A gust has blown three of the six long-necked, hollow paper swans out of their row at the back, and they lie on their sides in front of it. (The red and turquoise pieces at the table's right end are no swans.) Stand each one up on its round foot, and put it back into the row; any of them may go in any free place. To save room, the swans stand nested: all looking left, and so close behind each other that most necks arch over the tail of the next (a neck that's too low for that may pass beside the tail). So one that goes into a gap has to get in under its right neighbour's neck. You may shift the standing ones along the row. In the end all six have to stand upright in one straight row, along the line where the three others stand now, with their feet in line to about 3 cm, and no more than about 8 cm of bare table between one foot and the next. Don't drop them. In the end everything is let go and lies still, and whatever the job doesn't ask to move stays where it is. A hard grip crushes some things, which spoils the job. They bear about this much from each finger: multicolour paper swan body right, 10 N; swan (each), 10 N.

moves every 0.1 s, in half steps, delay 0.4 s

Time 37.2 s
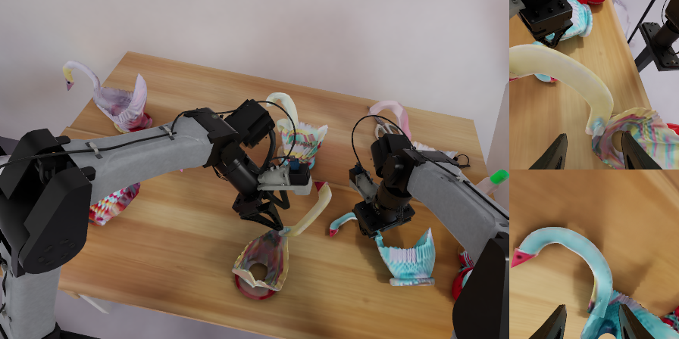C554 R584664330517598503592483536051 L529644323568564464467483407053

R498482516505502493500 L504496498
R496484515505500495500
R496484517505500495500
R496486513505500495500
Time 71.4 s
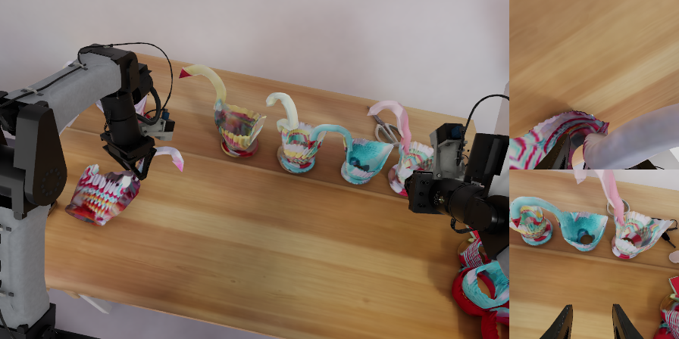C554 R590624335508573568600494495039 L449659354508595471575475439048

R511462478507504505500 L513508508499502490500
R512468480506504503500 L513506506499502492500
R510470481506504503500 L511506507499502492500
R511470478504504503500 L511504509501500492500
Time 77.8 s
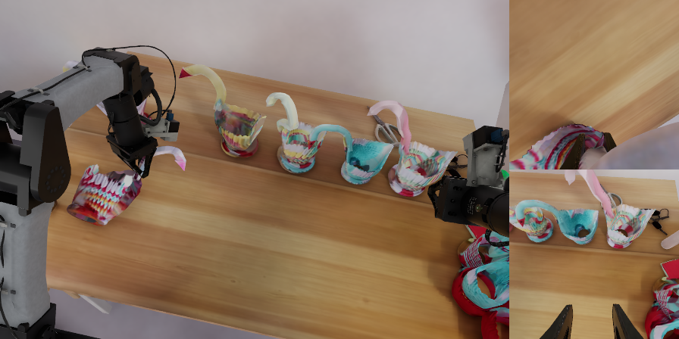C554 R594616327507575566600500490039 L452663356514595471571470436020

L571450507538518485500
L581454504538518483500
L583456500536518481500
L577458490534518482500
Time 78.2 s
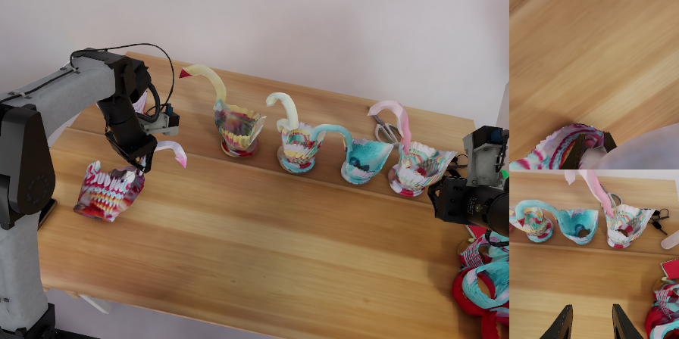C554 R594616327507575566600500490039 L454659358518598487569478431020

L572460483534518480500
L558462467534520480500
L545464454534520480500
L521468441532522478500
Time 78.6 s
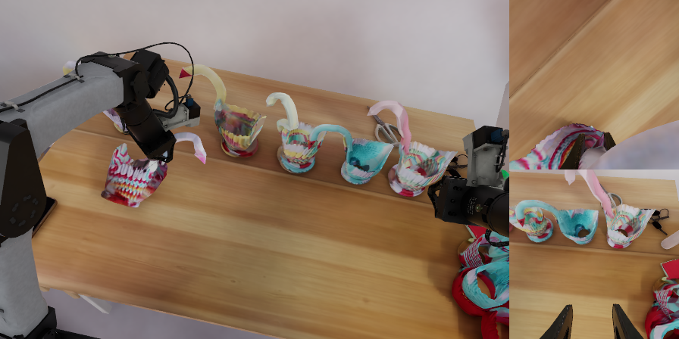C554 R594616327507575566600500490039 L467653363526596509560491420020

L504470435532522478500
L487476429531524476500
L481480430533526476500
L473486431531526474500
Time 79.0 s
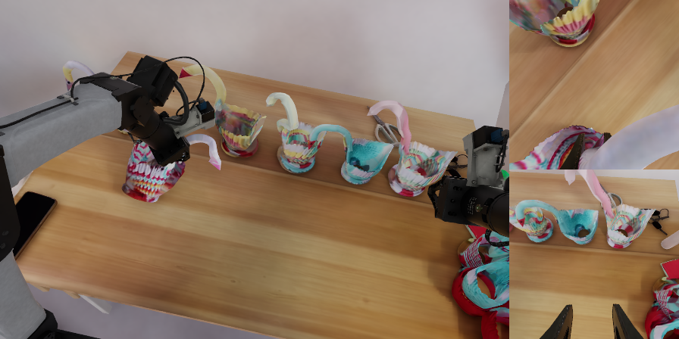C554 R594616327507575566600500490039 L476649361538589526551503414020

L470492433531526474500
L468498435529528474500
L468504435529530474500
L482506450518524482500
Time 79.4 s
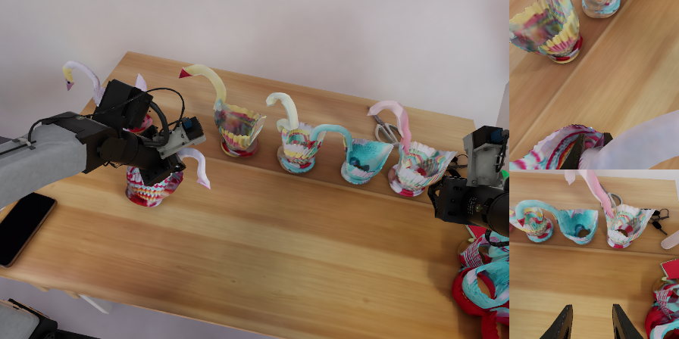C554 R594616327507575566600500490039 L475646352552576538543515411019

L484510454514522484500
L485512460514520484500
L483510462512516484500
L485512464510516487500
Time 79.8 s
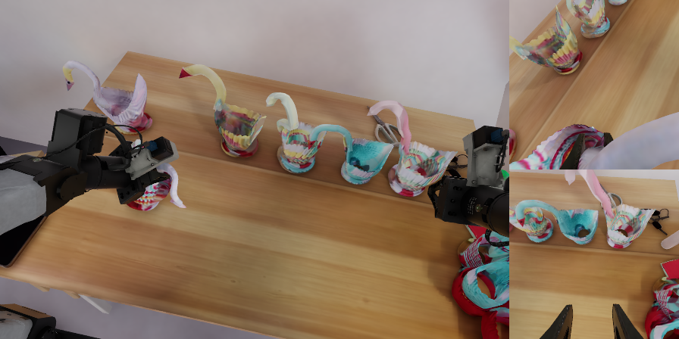C554 R594616327507575566600500490039 L469644346565562545538525411019

L488512467508514487500
L488512469509512489500
L493512473505510491500
L493510475505510493500
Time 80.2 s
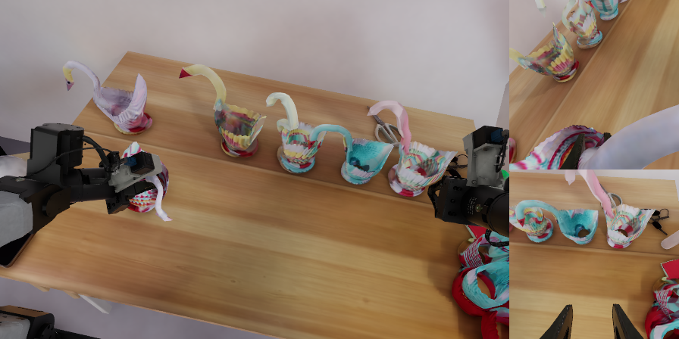C554 R594616327507575566600500490039 L465645341574550544532531410019

L491510477507508491500
L491510477507508491500
L493510475503508492500
L495508476503508494500
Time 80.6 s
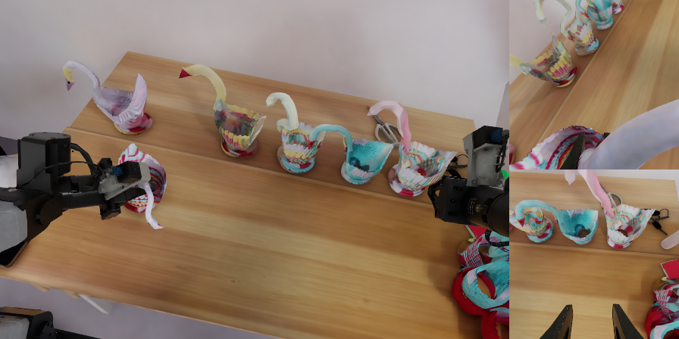C554 R594616327507574566600500490039 L463645339579544542529533410019

L498506480501506496500
L500506484501504496500
L502506484
L502506484
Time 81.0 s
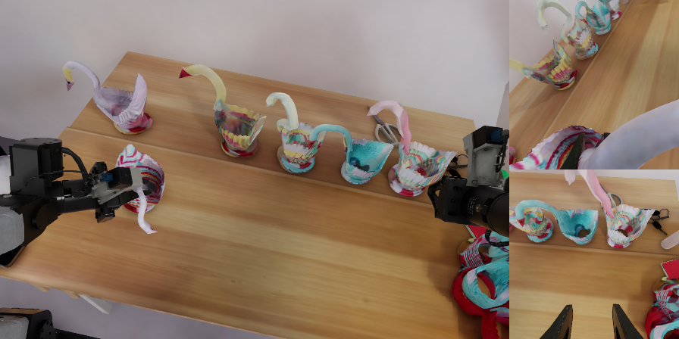C554 R594616327507574566600500490039 L462646338582539542528536411019

L502506486
L501504490
L501502494
L501500496
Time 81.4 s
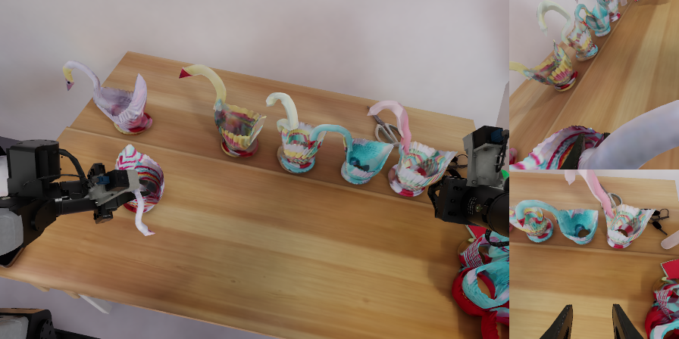C554 R594616327507574566600500490039 L461646337583538542528537411019

hold
hold
hold
hold
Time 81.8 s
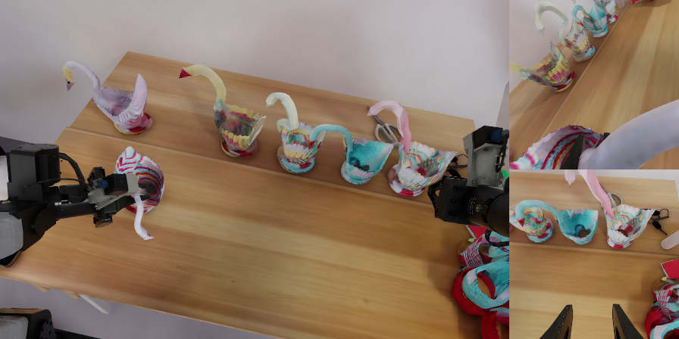C554 R594616327507574566600500490039 L461647336583537541527536411019

L500500500500502500527
L500500500500502500527
L500500500500500500513
hold
hold
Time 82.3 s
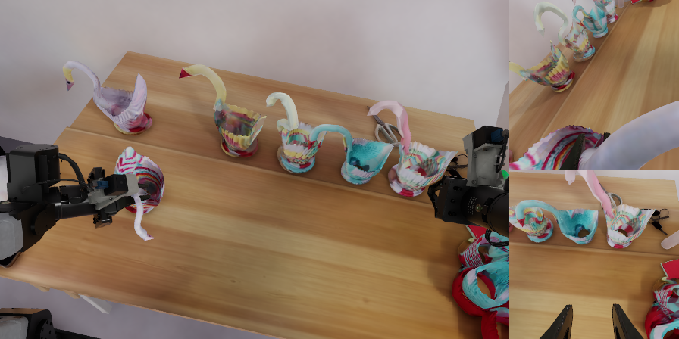C554 R594616327507574566600500490039 L461647336583537541527536411019

hold
hold
hold
L486500498
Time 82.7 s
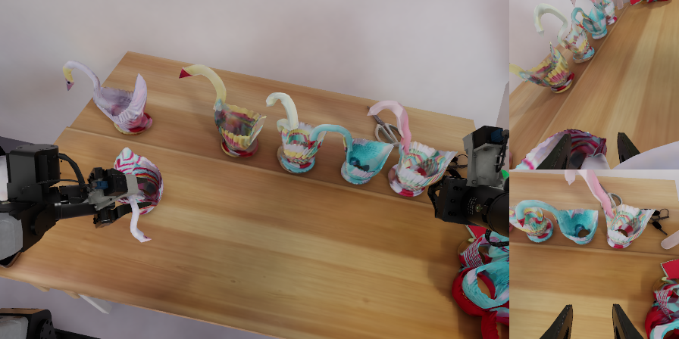C554 R594616327507574566600500490039 L462646335584537540527536411045

L471500496
L451496496498496502500
L441486499502496502500
L442472517506492501500
L447466531508488503500
L463466543498480502500
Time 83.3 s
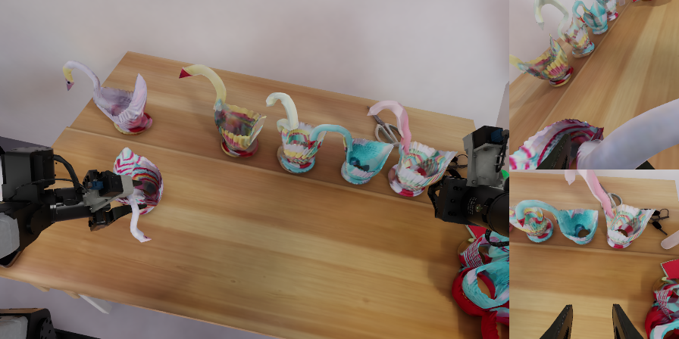C554 R594616327507574566600500490039 L459648335583539541529533410045

L472468550488472501500
L481468555480462498500
L487464558476456499500
L498460553471452497500
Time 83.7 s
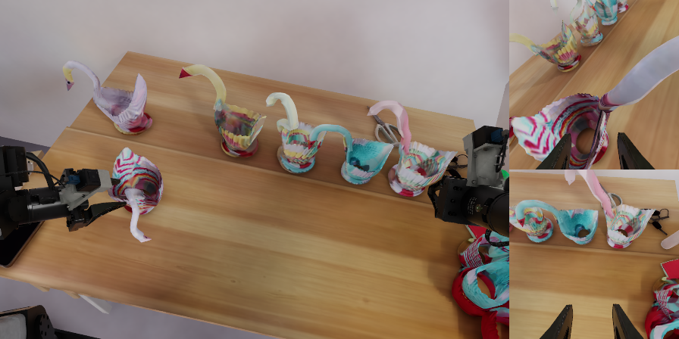C554 R594616327507574566600500490039 L449648335579541545536528411045

L505458554470448500500
L508460551470444500500
L508462551472442499500
L505470544472440499500
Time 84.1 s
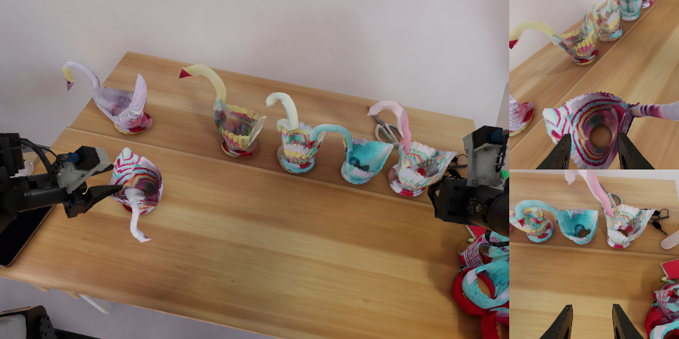C554 R594616327507574566600500490039 L446644341572545553548523416045

L505474542472438499500
L503480538474438501500
L503486538476436501500
L500498534476436503500
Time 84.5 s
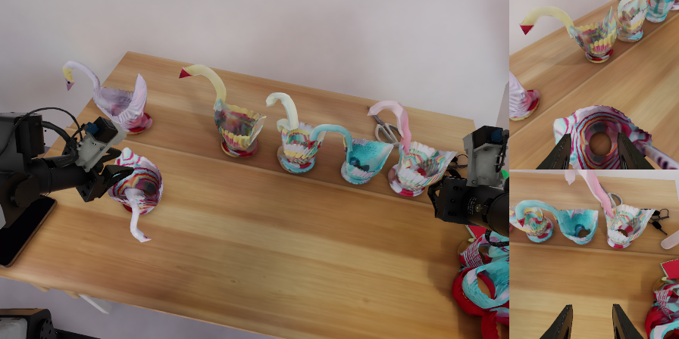C554 R594616327507574566600500490039 L450638348558554560566511426045

L498502531476436503500
L497504529478436503500
L497504527482436504500
L499506524482438504500
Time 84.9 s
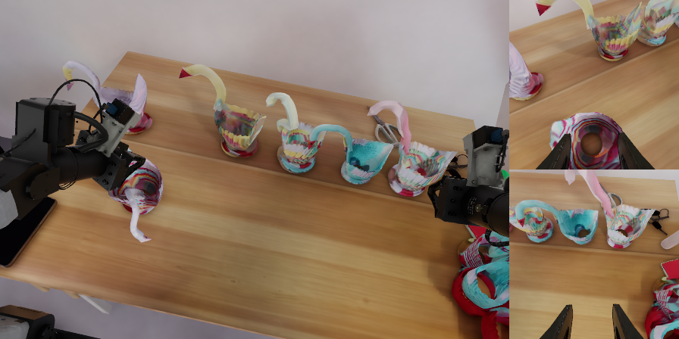C554 R594616327507574566600500490039 L455636351543564564582502443045

L499508522485438506500
L499508524487438506500
L501510522487438506500
L501510522489438505500
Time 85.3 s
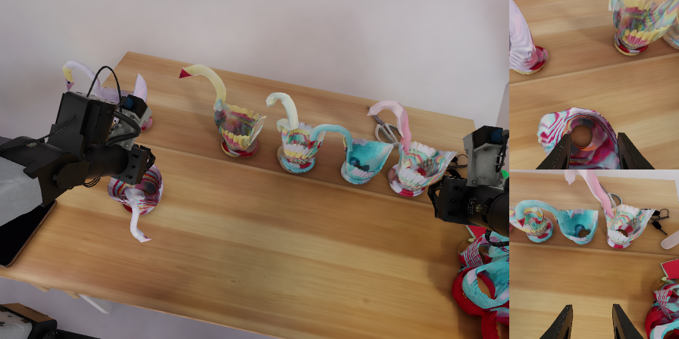C554 R594616327507574566600500490039 L457639352528574562592497462045

L501510522489440505500
L501512522489440505500
L503512524491442505500
L507514523491444505500
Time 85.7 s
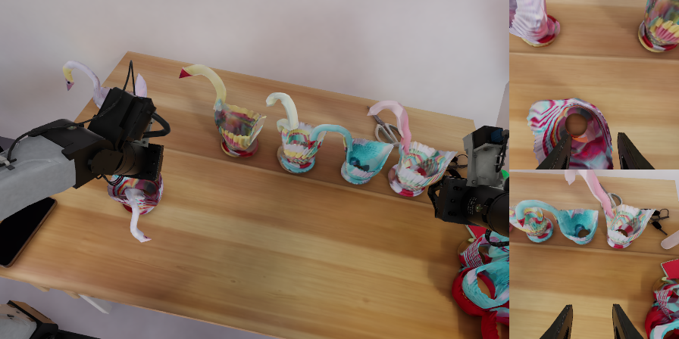C554 R594616327507574566600500490039 L459644352507584554599498490045

L507516521491444507500
L507516521491446507500
L509516521495450507500
L507508521501464506500
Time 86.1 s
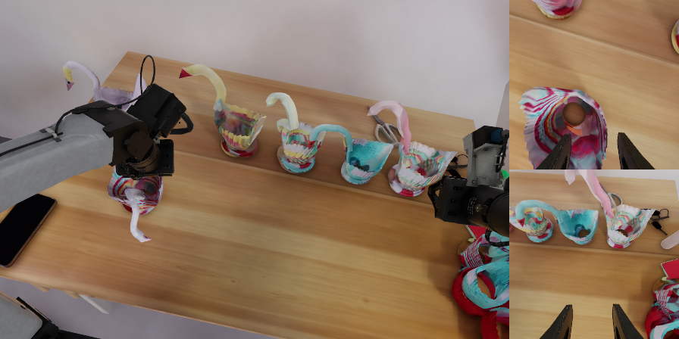C554 R594616327507574566600500490039 L460649353491590542599503516045

L506506517501470506500
L504506514499472508500
L504508514499476508500
L504510514499476508500
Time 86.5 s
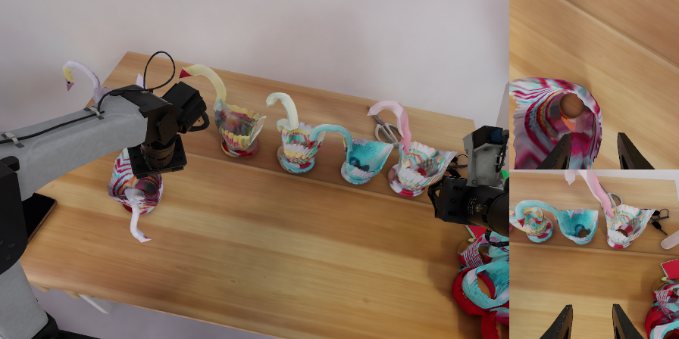C554 R594616327507574566600500490039 L462653355480594528592508538045

L504510514497478508500
L504508514499480506500
L503508512501482506500
L503504508500488504500
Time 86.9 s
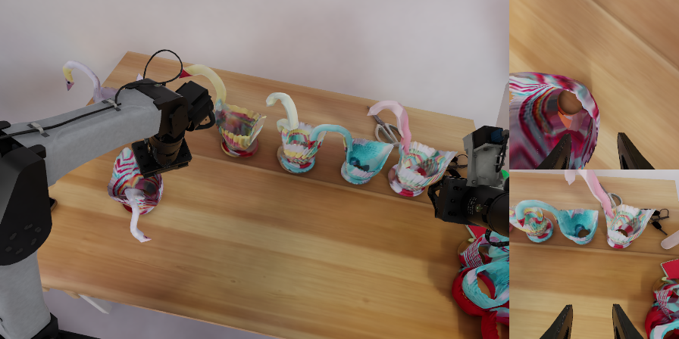C554 R594616327507574566600500490039 L462655355475595521586512549045

L503502510502492504500
L501502508502496504500
L501502508503496506500
L501502506503498506500
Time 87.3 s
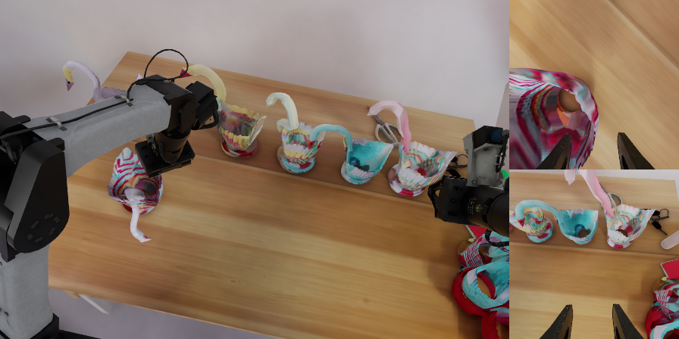C554 R594616327507574566600500490039 L462656356472595516582515556045

L499502506
L497500504
L499498504
hold
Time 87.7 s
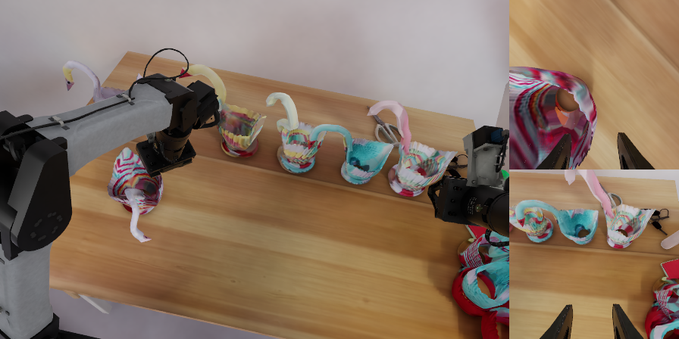C554 R594616327507574566600500490039 L463656356472595515580514558045

hold
hold
hold
hold
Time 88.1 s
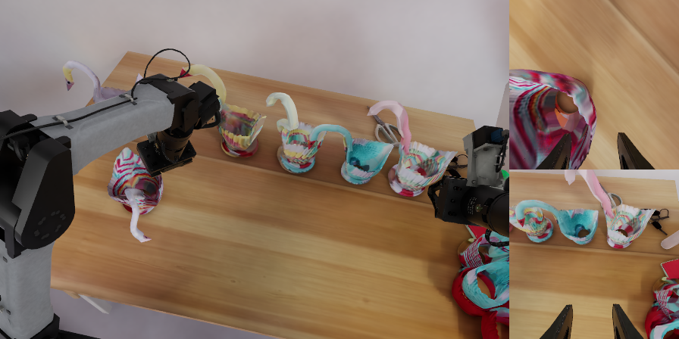C554 R594616327507574566600500490039 L463656357470594516580515559045

L500508498498504500500
L498516496498506500500
L493530493498512500500
L488542487498514500500
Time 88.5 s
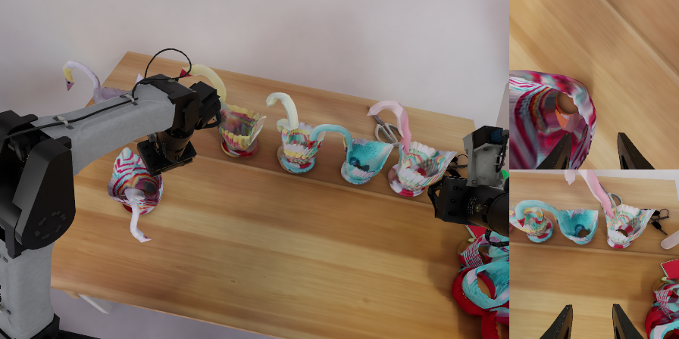C554 R594616327507574566600500490039 L462656357470594517580515559045

L484534482496514502500
L484520488498512500500
L487510494500510500500
L489506495500510500500
L489504495502508498500
L489502495502506498500
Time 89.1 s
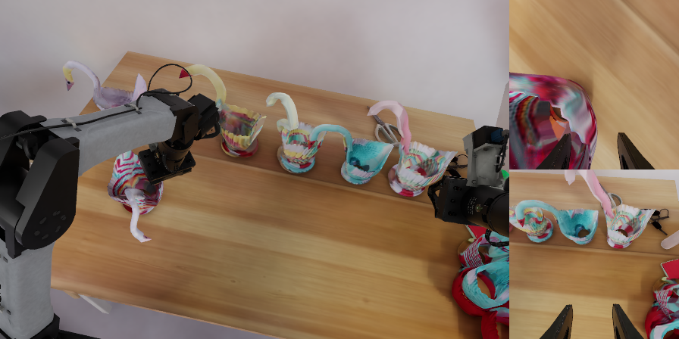C554 R594616327507574566600500490039 L462664356470594516582517555045

L489502493502506498500
L488500498
L488500498
L488496498
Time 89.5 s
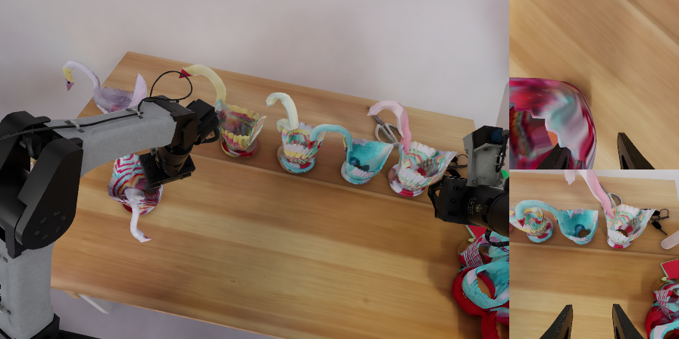C554 R594616327507574566600500490039 L462667356470594517584517552045

L488492498
L488490498
L488488499
L488488499
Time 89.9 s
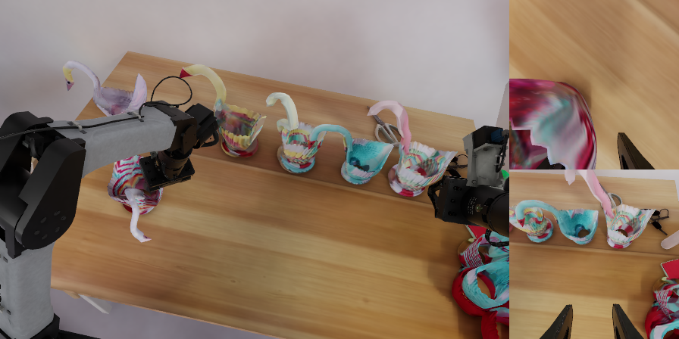C554 R594616327507574566600500490039 L461669355470594517584517551045

L490488499
L492488499
L498490500
hold
hold
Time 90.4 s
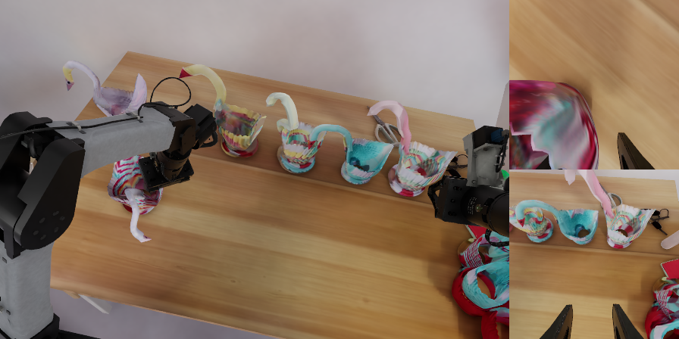C554 R594616327507574566600500490039 L461669355470594518585517550045

hold
hold
hold
L500502500500500500468
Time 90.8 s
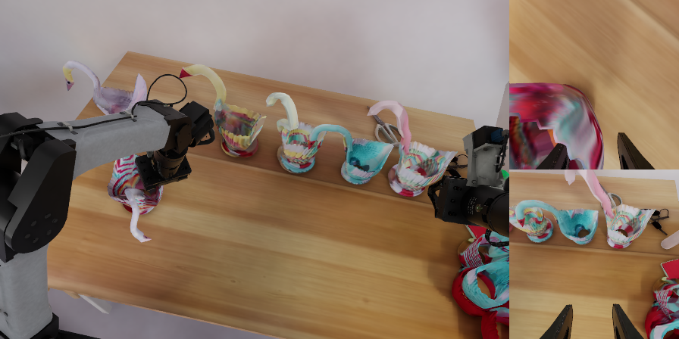C554 R594616327507574566600500490039 L460667355471594519585516550045

L500502500498500500468
L500500498498500500485
hold
hold
hold
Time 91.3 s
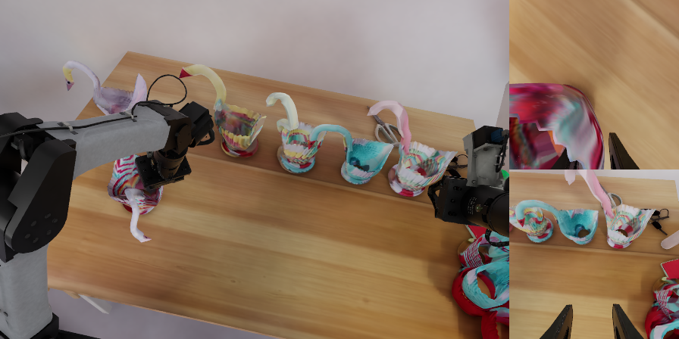C554 R594616327507574566600500490039 L460667355471594519585516550022

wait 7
L502500502500500500506
L502500502500500500506
hold
hold
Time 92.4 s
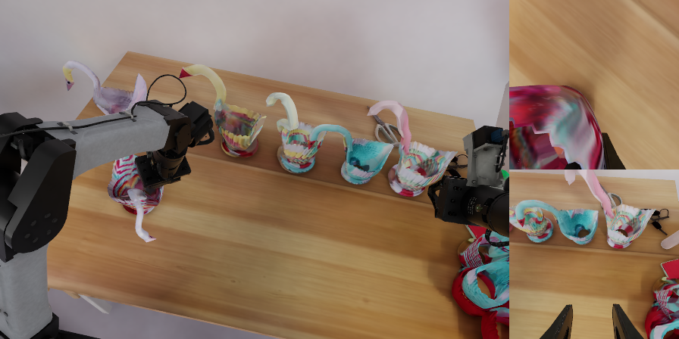C554 R594616327507574566600500490039 L460668355471594519585516550015

hold
hold
hold
hold
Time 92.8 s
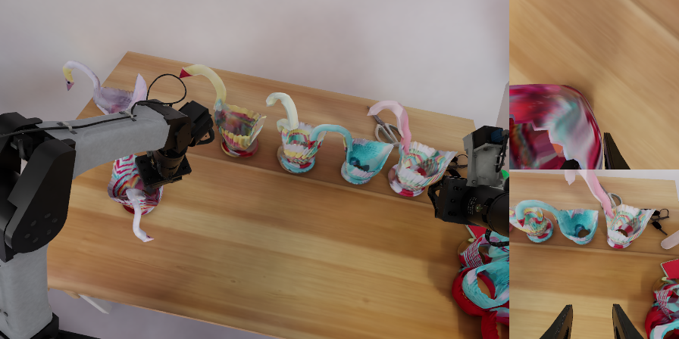C554 R594616327507574566600500490039 L460667355472594519585516550019

hold
hold
L500502500500500500493
L500502500500500500493
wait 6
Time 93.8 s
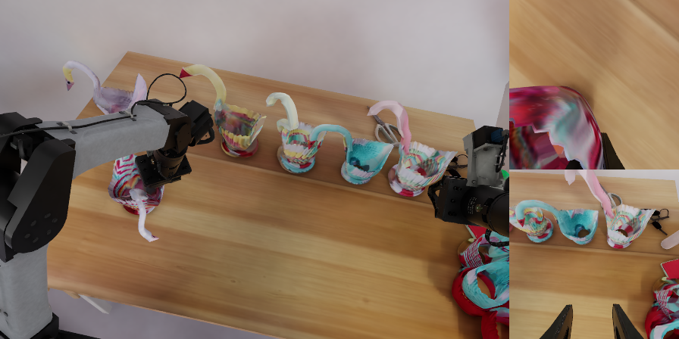C554 R594616327507574566600500490039 L460667355472594519585515550014

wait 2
L498490500500502502500
L500480500500504502500
L502472504500514500500
L505466507502522500500
L507466509504534500500
L509466509504544500500
L511466509504552498500
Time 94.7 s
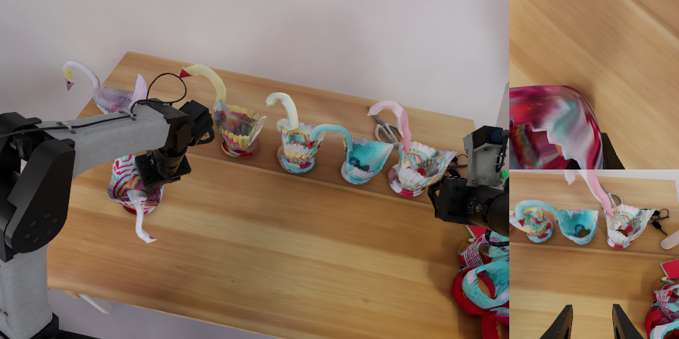C554 R594616327507574566600500490039 L460667355471594518586516549014

L508474503502556500500
L508480499500558500500
L508484497500560502500
L508482499500560502500
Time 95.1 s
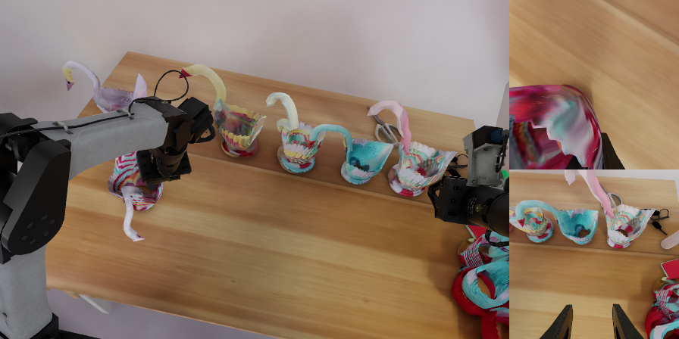C554 R594616327507574566600500490039 L461665357474594522592517536014

L508482501500560502500
L506482501502560500500
L504482501502560500500
L504482501500560500500
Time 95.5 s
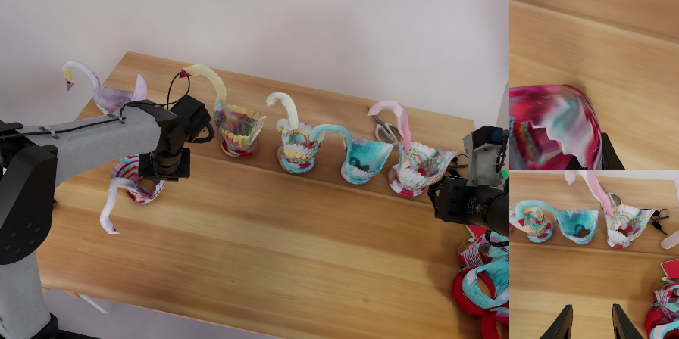C554 R594616327507574566600500490039 L463664358481594528598517509014

L506482503502560500500
L508482503502560500500
L508482501502560500500
L510480503504560500500
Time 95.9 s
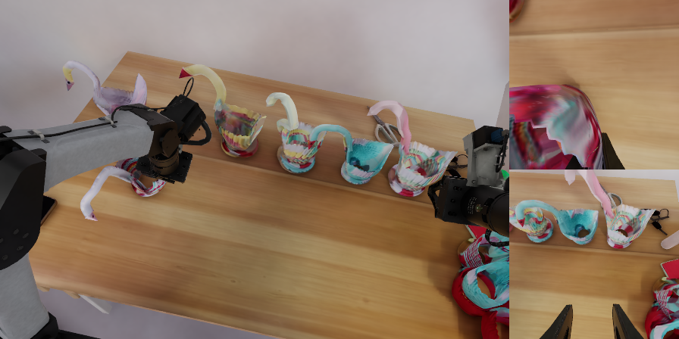C554 R594616327507574566600500490039 L465664359490594532597517481014

L510480503504560498500
L510480501504562498500
L512482502504562498500
L514482502503560496500
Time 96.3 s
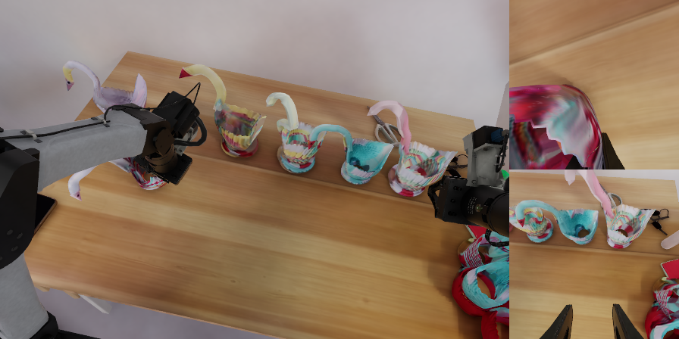C554 R594616327507574566600500490039 L466664360498595533587518454014

L515482504503558496500
L515484506503554494500
L517486508505550493500
L517486510505544493500
